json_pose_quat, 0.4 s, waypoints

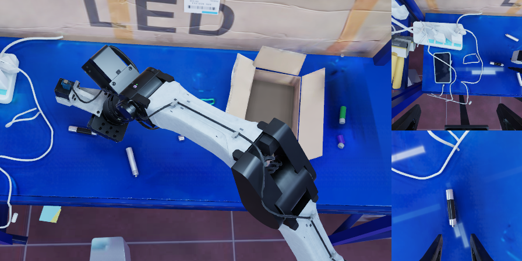R 339 127 59, 12 47 -87, 96 -29 -3, 36. L 274 353 296, 44 0 -90, 0 -100 0, 95. Camera 0 -1 853, 37 -9 -92, -3 -100 8
{"right": {"position": [0.339, 0.127, 0.059], "rotation": [0.161, -0.778, -0.575, -0.195], "gripper": 0.036}, "left": {"position": [0.274, 0.353, 0.296], "rotation": [0.002, -0.974, -0.002, -0.227], "gripper": 0.095}}

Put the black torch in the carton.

{"right": {"position": [0.341, 0.157, 0.046], "rotation": [0.184, -0.739, -0.612, -0.214]}}
